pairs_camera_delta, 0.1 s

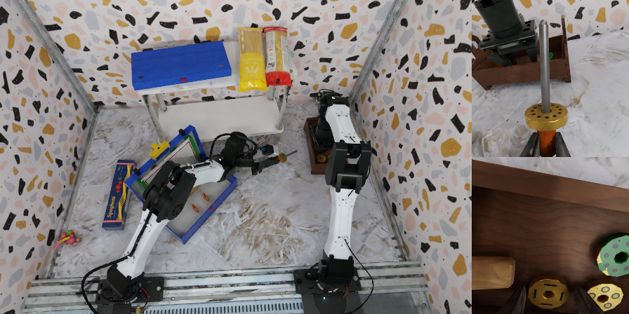R 328 -39 1105, 7 52 85, 15 83 -53, 47. L 147 11 1029, 95 2 31, 9 93 -36, 15. Camera 949, 0 -53 -85

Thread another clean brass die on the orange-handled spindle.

R: position x=+0 y=-1 z=+0 rotation rx=+0.3 ry=+0.2 rz=+0.4 | L: position x=+0 y=+0 z=+0 rotation rx=+0.1 ry=+0.0 rz=+0.0 grip=-15
